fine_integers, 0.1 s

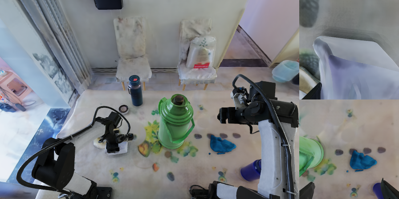R 275 -350 310, 48 -1 -88, -2 -100 1, 92. L 242 210 43, -2 -7 -100, -98 -19 4, 75. Camera -63 -13 843, 63 3 -77, 2 -100 -2
27513,-35008,31015,30354,-238,7724,9180,24167,20988,4329,23727,-19575,364,7461

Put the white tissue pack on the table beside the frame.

27516,-35009,31028,30352,-242,7733,9180,25802,20587,7127,23899,-19767,1550,6992
